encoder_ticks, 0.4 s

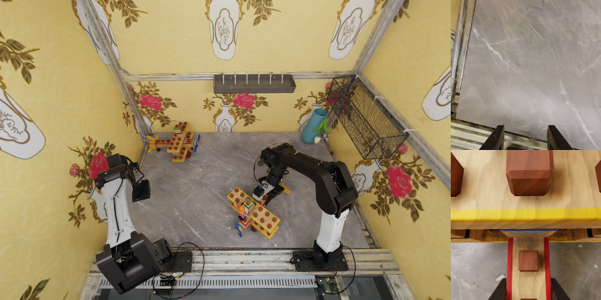R joints 27 110 82 -80 -30 -111, 222 -99 110, -46 33 -83, 70 71 -11, 31. L joints 28 67 64 -72 4 12, 207 403 191, 25 7 -97, 26 -97 0, 37. Camera -141 58 882, 65 1 -76, 0 -100 -2
2350,3303,2987,1140,1705,781,31,2362,2815,2781,1227,2089,2189,37

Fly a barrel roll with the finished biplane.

2338,3322,2962,1198,1557,758,0,2362,2815,2781,1227,2089,2189,36
